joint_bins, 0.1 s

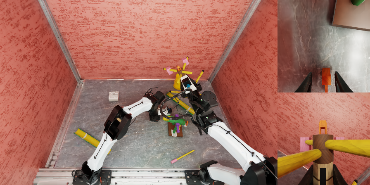R joints 19 68 49 28 5 -33, 396 -182 376, 96 25 15, 13 -83 54, 28. L joints -44 136 113 -54 10 42, 352 -67 26, 4 -26 -96, -100 -6 -2, 39. Camera -116 61 883, 63 -1 -77, 0 -100 1

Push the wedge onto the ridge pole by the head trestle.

128 128 128 128 128 128 0 128 129 128 128 128 128 105
